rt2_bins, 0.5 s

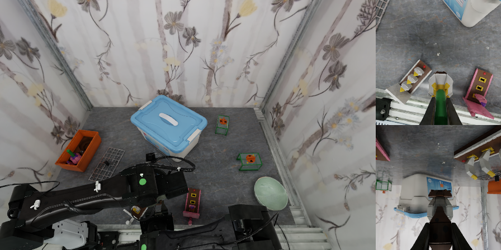R 103 42 148, 84 11 -54, -13 99 0, 27. L 153 48 192, 42 7 -90, 17 -98 0, 14. Camera -57 -60 803, 63 -1 -77, 0 -100 1

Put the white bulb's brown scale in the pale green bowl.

0 151 113 140 134 135 111 188 150 162 160 116 124 148 255
